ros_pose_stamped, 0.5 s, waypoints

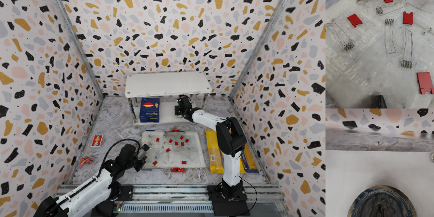R 515 -85 126, 77 7 -63, 11 -99 1, 5. L 179 147 59, 47 -55 -69, -76 -66 1, 0. Camera -127 57 864, 65 -2 -76, -1 -100 1
right_pose: {position: {x: 0.5151, y: -0.0848, z: 0.1265}, orientation: {x: -0.902, y: -0.050, z: -0.428, w: 0.017}}
right_gripper: {position: 0.0055}
left_pose: {position: {x: 0.1789, y: 0.1475, z: 0.0587}, orientation: {x: 0.837, y: -0.381, z: 0.356, w: 0.166}}
left_gripper: {position: 0.0000}

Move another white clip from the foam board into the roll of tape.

right_pose: {position: {x: 0.5202, y: -0.0869, z: 0.1291}, orientation: {x: -0.898, y: -0.041, z: -0.437, w: 0.014}}
right_gripper: {position: 0.0007}
left_pose: {position: {x: 0.1781, y: 0.1484, z: 0.0568}, orientation: {x: 0.840, y: -0.379, z: 0.354, w: 0.161}}
